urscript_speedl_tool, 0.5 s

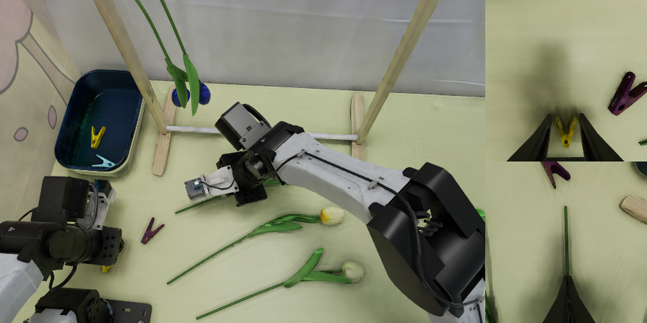R -78 701 210, -49 87 -10, -33 -8 94, 3. L -307 698 107, 1 99 14, 99 0 -11, 41. Camera 715, -6 93 37, 100 6 0

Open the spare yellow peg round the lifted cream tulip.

speedl(in_tool([-0.001, 0.000, 0.000, -0.03, 0.00, 0.00]), a=5) # right
rq_move(255) # right
speedl(in_tool([-0.006, 0.001, 0.015, 0.00, -0.01, -0.01]), a=5) # left
rq_move(143) # left
